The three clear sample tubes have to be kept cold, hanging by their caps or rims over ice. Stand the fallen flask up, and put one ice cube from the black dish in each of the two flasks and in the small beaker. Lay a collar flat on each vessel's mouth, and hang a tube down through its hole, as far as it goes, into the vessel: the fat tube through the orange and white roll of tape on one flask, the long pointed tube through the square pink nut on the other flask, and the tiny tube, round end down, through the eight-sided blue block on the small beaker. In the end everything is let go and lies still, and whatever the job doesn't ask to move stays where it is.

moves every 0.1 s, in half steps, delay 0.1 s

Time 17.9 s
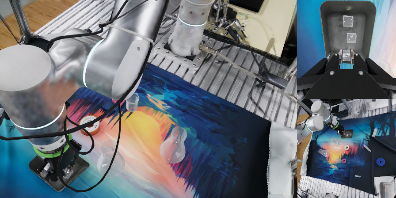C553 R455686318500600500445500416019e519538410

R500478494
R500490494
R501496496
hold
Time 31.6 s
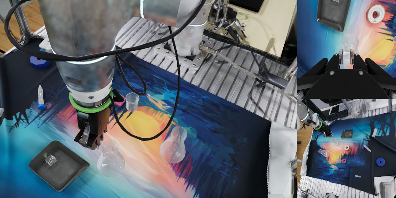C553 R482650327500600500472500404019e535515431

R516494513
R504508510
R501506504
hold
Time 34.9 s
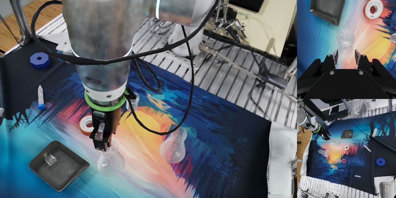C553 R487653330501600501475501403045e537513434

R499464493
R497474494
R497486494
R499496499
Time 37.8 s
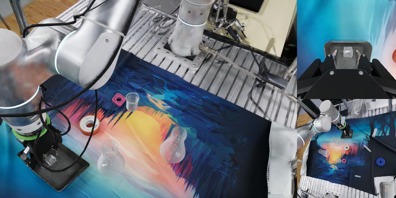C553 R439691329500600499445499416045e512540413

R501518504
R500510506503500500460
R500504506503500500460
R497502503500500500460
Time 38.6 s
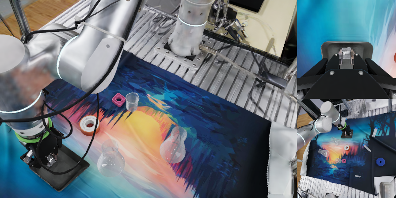C553 R440692329500600500446500416019e512540413

R499478504
R497468500
R497464497
R497462497
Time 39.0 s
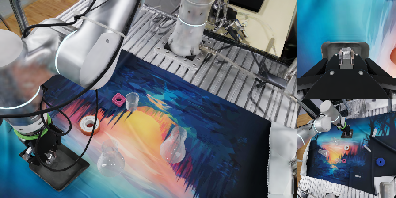C553 R440689330500600500445500416019e512539414

R497462494
R497466494
R497478494
R497490497
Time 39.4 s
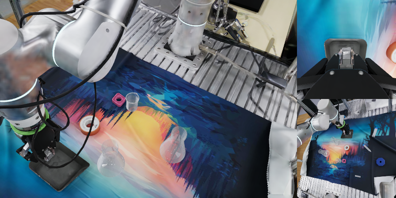C553 R440683329500600500445500416019e513537416

R499496499
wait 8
R504498504e501496501
R520494514e504484516
R544486526499502496490e509464534
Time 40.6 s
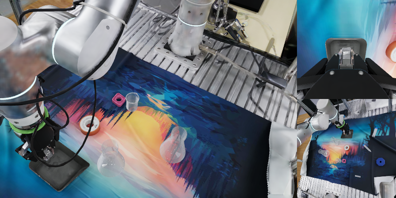C553 R440682330500600499445499416019e514534418

R573482543499502493490e515448551
R592476557499502493490e522434569
R614474572499500493490e532424585
R632474588499496493490e542420597
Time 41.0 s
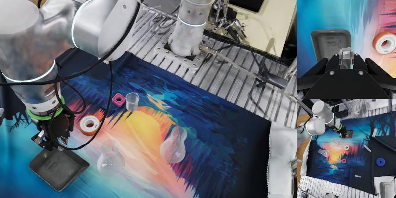C553 R455677339503600497444499417019e517524429

R641476605500494494490e551422606
R641482616500494497490e558428610
R640488626503494500490e565436611
R630498633504494501490e568446605
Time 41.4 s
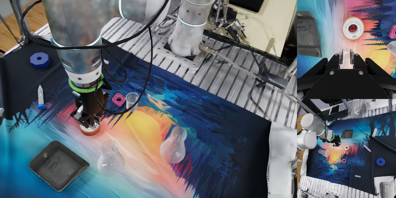C553 R479672358504600496446499416019e527511448

R617504632506492503490e569456598
R596510628507492504490e565466588
R575512612506494506490e557476573
R553512589504496504490e546484556
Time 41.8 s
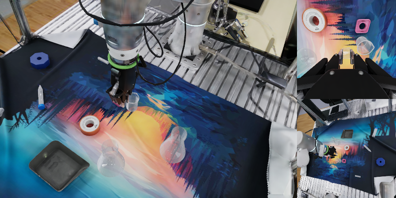C553 R497673379501600498450499413019e538504464

R533510560e530492535
R514506528e513496515
R504502510
hold
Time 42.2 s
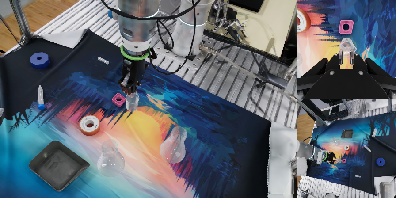C553 R501674386500600500451500413019e542502469

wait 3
R501508499
R501516499
R503520503
R504516507
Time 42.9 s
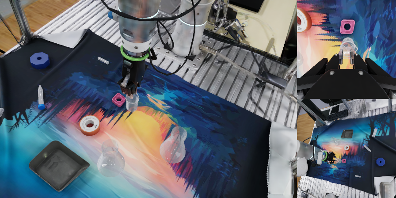C553 R501675386500600499451499413019e542502469

R501516504
R501516501
R503518503
R503516506
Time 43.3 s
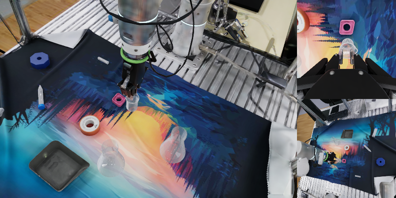C553 R501678386500600499451500413019e540503467

R501514504
R503510503
R501508501
R501506501501500501514
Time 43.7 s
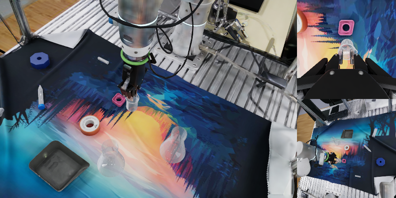C553 R501679386500600499451500413019e539503466

R501506501501500501512
R503506503500500500512
R501504501500500500505
R501498504501500499539
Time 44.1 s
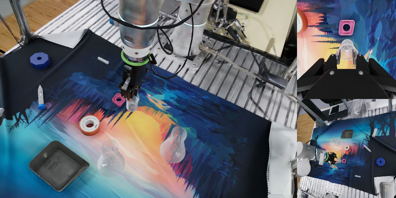C553 R501680386500600499451499413031e539503466

R501490501501500499540
R499480496500500500539
R497474492499500501525
R497482492499500501510
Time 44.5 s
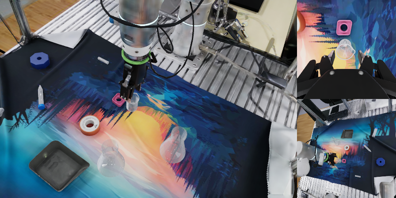C553 R502677387500600501451501413071e540503467

R497490492
R499496496
R499496499
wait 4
R472512512500506500500e484504496
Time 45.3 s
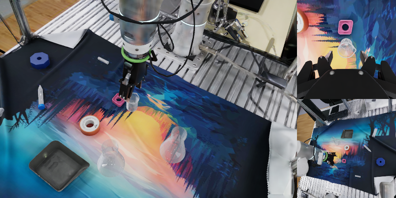C553 R501676387500600500451500413071e540503468

R421532538500518500500e456510491
R409542553499524499500e445514491
R451532541500516497500e463510495
R492516520503506497500
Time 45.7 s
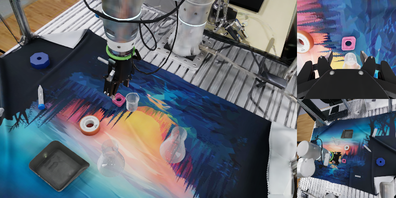C553 R487681393500600499441499419071e535504467

R506506503
hold
hold
hold
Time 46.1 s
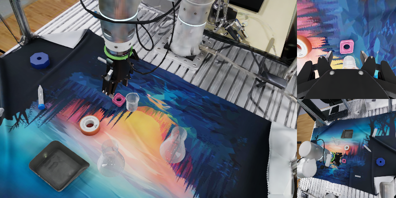C553 R488682393500600500442500419071e533505466

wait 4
R500512500
R500524500
R504534504
R506536508
R506526508
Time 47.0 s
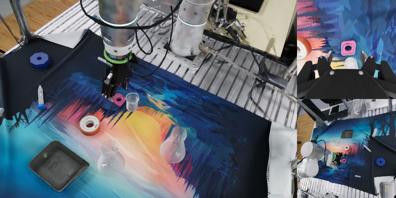C553 R488686392500600499442499419071e530506463

R503524508
R501524504
R503526506
R504526507
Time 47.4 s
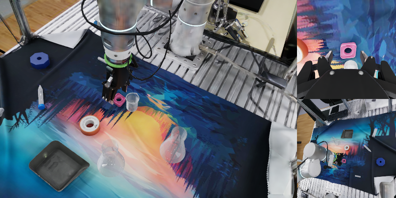C553 R488690392500600500441500419071e527507460

R504522507
R504520507
R503516506500498500500
R501514504
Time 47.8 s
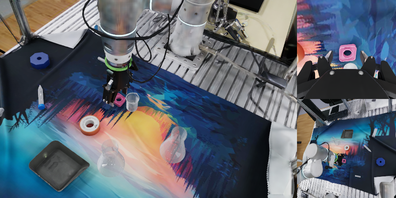C553 R488693392500600499442499419071e525509458

R503514506
R503508506501500499460
R503502506501500499460
R501500501500500500460
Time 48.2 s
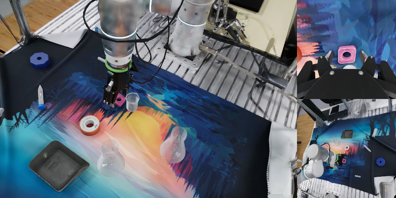C553 R488695394501600500442500419052e524509457

R499498499499500501460
R499498499500500500460
R500500503500500500460
R500486497500500500460
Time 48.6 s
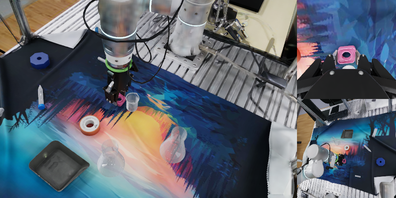C553 R488695393500600500442500419043e524509457

R499476499
R497466494
R496472490
R497484492
